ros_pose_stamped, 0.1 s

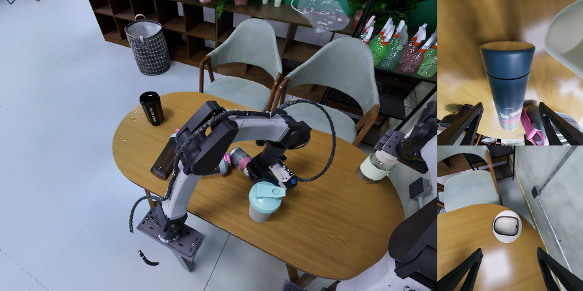R 473 -307 200, 58 -17 -80, -29 -96 -1, 87. L 309 50 76, 4 14 -99, -92 39 2, 88. Camera -119 3 714, 56 28 -78, 46 -89 0
right_pose: {position: {x: 0.4725, y: -0.3069, z: 0.2004}, orientation: {x: 0.937, y: -0.141, z: 0.316, w: 0.043}}
right_gripper: {position: 0.0866}
left_pose: {position: {x: 0.3085, y: 0.0497, z: 0.0764}, orientation: {x: -0.550, y: 0.832, z: 0.049, w: 0.055}}
left_gripper: {position: 0.0878}

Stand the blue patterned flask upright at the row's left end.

right_pose: {position: {x: 0.4725, y: -0.3069, z: 0.2006}, orientation: {x: 0.937, y: -0.141, z: 0.317, w: 0.043}}
right_gripper: {position: 0.0874}
left_pose: {position: {x: 0.3128, y: 0.0544, z: 0.0490}, orientation: {x: -0.551, y: 0.831, z: 0.044, w: 0.055}}
left_gripper: {position: 0.0875}
